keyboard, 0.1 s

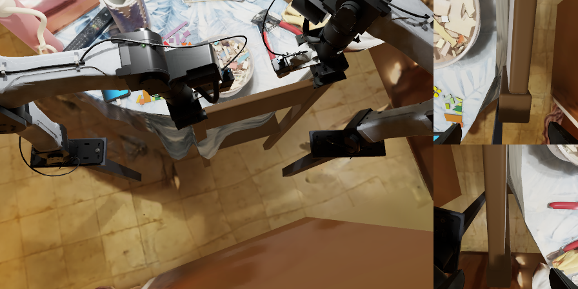R 223 639 313, -3 100 -2, -30 1 95, 80. L -57 651 230, 19 98 6, 33 -1 -94, 80. Camera 830, 0 98 21, 100 0 0

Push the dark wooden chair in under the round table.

L> s1
